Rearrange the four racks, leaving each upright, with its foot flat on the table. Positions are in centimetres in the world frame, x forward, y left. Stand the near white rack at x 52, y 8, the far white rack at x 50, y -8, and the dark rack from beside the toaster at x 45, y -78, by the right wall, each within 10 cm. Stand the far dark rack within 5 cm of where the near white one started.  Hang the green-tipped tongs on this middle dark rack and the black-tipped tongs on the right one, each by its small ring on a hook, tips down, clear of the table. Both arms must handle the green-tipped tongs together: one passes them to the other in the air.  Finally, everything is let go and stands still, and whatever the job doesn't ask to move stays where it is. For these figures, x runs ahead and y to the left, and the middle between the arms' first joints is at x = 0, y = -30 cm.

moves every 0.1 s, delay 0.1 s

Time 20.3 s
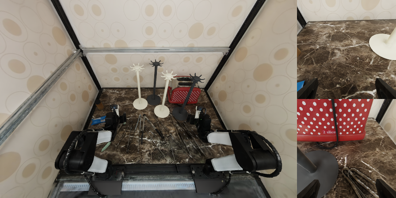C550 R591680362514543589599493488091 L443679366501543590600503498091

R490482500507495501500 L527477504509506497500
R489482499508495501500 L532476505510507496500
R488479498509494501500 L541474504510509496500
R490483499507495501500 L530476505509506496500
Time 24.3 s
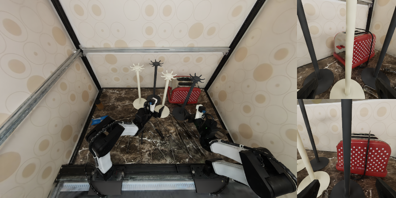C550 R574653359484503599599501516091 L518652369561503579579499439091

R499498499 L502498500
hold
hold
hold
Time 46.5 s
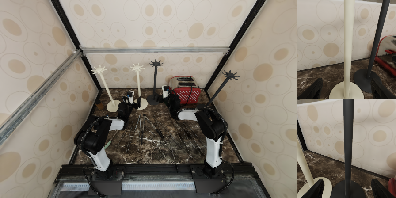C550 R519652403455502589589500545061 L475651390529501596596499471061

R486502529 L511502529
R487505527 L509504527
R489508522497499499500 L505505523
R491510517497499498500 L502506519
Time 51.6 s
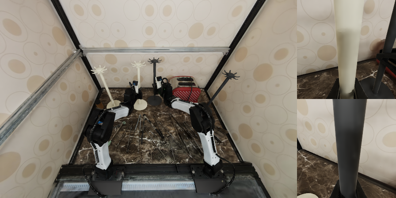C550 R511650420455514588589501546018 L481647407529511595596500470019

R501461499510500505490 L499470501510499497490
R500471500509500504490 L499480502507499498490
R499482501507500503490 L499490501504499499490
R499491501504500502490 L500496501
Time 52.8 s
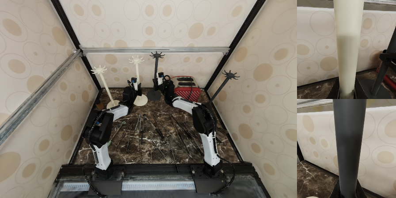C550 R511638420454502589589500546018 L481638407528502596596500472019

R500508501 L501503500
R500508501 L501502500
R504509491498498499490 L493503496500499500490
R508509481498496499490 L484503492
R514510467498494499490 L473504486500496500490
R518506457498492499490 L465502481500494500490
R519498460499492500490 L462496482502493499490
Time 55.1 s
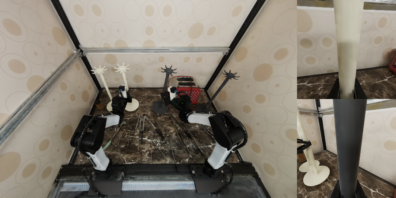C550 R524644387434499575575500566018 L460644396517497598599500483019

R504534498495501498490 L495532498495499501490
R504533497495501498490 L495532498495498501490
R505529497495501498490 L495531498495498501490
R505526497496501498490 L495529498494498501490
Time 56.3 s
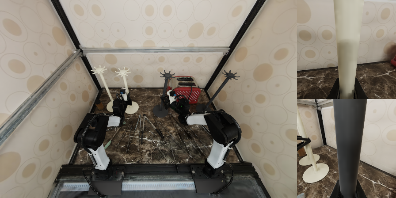C550 R525653386434503575575501566018 L459652395517501599599500483019

L499503500
L499503500
L499503500
L499503500
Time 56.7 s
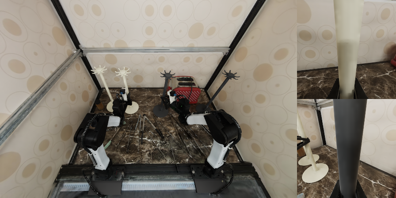C550 R525653386435503576576501565018 L459652395517501599599499483019

L500503500
L500503500
L500503500
L500503500
R499500500499500500540 L500503500499500501540
R499500500499500500540 L500503500499500501540
R499502500499500500536 L500505500498500501536
R499510500496500498508 L501514501494500501508
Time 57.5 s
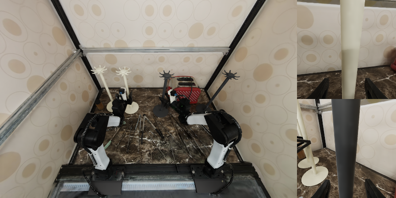C550 R525649386435497576576499565060 L458648395516495599599499484061

R499515500494500498500 L501517501492500501500
R499516500494500498500 L501517501492500501500
R499515501494500498500 L501516501493500501500
R500513501495500498500 L501512500495500501500
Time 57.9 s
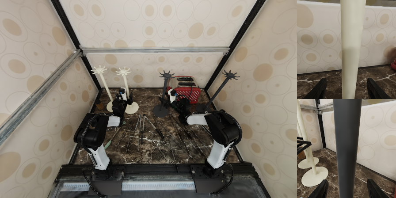C550 R525651386435499576576500565063 L458650395516498599599499484064

R500510501496500499500 L501508500496500501500
R500506500 L501505500
R506504493496500497500 L499502490495500501500
R513503485493500494500 L497500479491500502500
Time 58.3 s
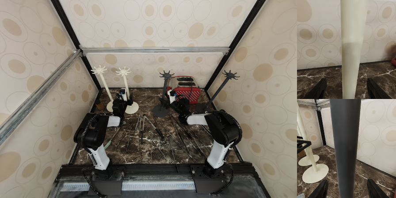C550 R525653386435503576576501565063 L458654395516503599599499484064

R520502475489500490500 L494498464486500502500
R524501469487500488500 L493497455483500502500
R521505473488499488500 L494501461484500502500
R511519474484499485500 L495516460478498502500
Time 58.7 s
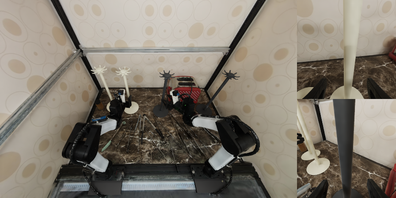C550 R532648379437514576577501564063 L456648384516514598599499484064

R504532473479499483500 L495529458472497502500
R494537473476499481500 L495536453468496502500
R486531476477500480500 L495536452468495501500
R479527480479500480500 L495538454467494501500
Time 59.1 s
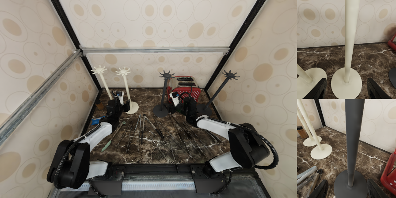C550 R531655372439536571577503564063 L455652374513534593599498487064

R478528482479501480500 L495536456467493501500
R480533483478502479500 L495529457469493500500
R481540484476503479500 L494525456470492500500
R482543483475504478500 L494524455471492500500
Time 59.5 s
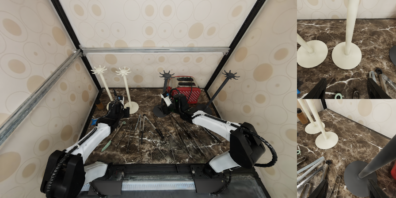C550 R520659367447560560576501565063 L454663361507564576600496494064

R483542482475505479500 L494523454471492500500
R483539481475505479500 L494523453471492500500
R484537480475505479500 L494522453471492500500
R484537480475504479500 L495522453471492500500
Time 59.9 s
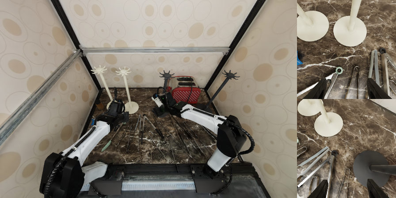C550 R510667364461579546577501564063 L453669349503583556600496502064

R487536479476504479500 L496523455471492500500
R496531480481504483500 L498519464477494500500
R500528480483503484500 L499515468480495500500
R502525482484503486500 L500512472483496499500
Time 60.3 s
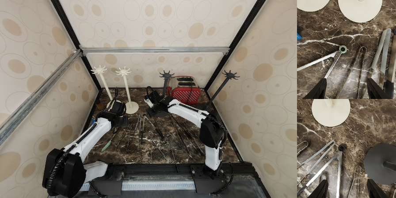C550 R504673360474591532578501562063 L451675339498594535600499509064

R497521487486503487500 L501510475485496499500
R497522486487502488500 L501508477486497499500
R500520485489501489500 L501506481489497499500
R503519486490501491500 L502505484490498499500
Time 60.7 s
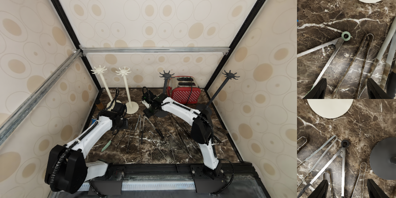C550 R500675359481595523579500561063 L450677333497597523599500512064

R503517488491501491500 L502504485491498499500
R501516490491501492500 L502504486491498499500
R499516490491501492500 L502504486492498499500
R500517489491501492500 L502504486492498499500
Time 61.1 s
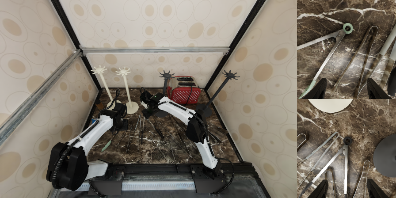C550 R499677358485597519580500560063 L450679331496599517599501514064

R503516489492501493500 L502503489494498499500
R505515490494500494500 L502502491495499499500
R506513491495500495500 L502501493496499499500
R504512493496500496500 L502500494497499499500
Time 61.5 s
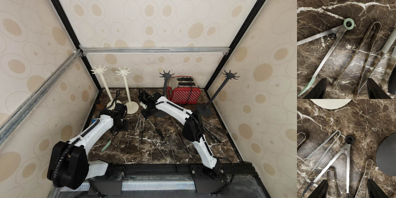C550 R498678357488598516580500560063 L450679330497599514599501514064

R503512493496500496500 L502500495497499499500
R503512494496500496500 L502500495
R502511495497500497500 L502500496
R502507497 L501500497
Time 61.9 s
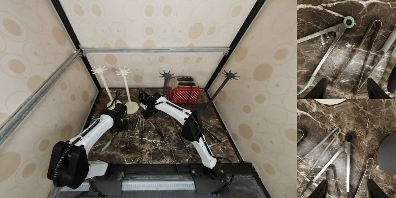C550 R499679356490599514580499560063 L451679329497599513599501515064

R501503498 L501500498
hold
hold
hold
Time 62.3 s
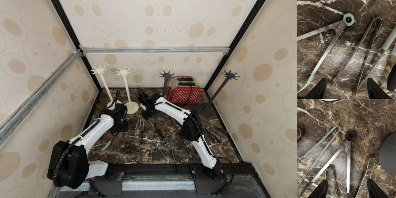C550 R499680355491599513580499559063 L451679328497599511599501515064

hold
hold
hold
R499498501
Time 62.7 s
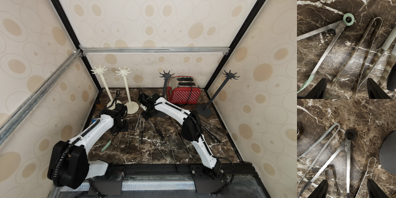C550 R500681355492599512580499559063 L451679328497599511599501515064

R499497501
R499497501
R499499502 L496502502500505500500
R499501502 L492503503500510500500
R499504503 L486506505500518500500
R499507503 L482509506500524500500
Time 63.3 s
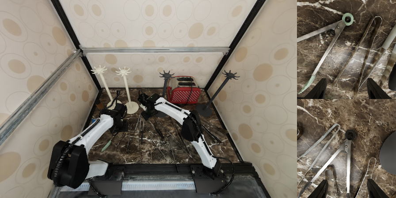C550 R499682355492599513580499559063 L449680328498599511600501509064

R499509504500501500500 L480512506500528500500
R499510504 L482513505500530500500
R500510504 L488512502500525500500
R500512503 L490511501500523500500
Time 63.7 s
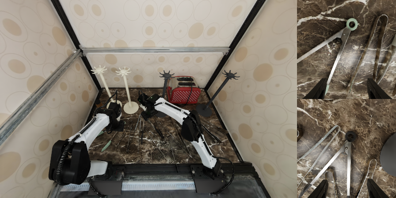C550 R499682356491599514581499559063 L443681331500599512599502487064

R501513503 L492511500500521499500
R501514503 L491511500499518499500
R501514503499502499500 L492511499499517499500
R501513502 L495509499500513499500
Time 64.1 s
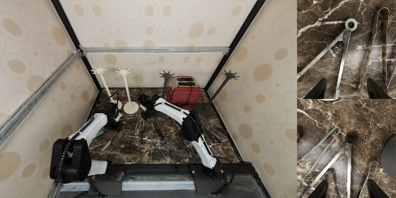C550 R498683356491599514581499559063 L440683332502599511596501471064

R501513502 L495508499500513499500
R502512503 L494509499500513499500
R502512503 L493509499499512499500
R502511502 L496508498499509499500
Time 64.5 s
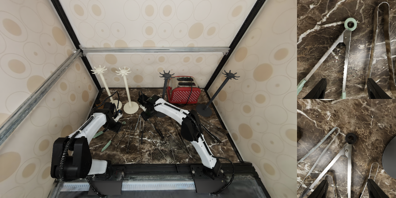C550 R498684356490599514581500558063 L438684333503599511592502462064

R501510502 L499506498499507499500
R501509502 L500505498500505499500
R502509502 L500505498500503499500
R501507502 L500504498
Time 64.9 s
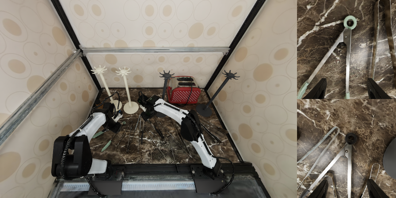C550 R498686356491599513581499558063 L437684333503599510591502458064

R500503501 L500504498
L500504497
L500504497
L501502498
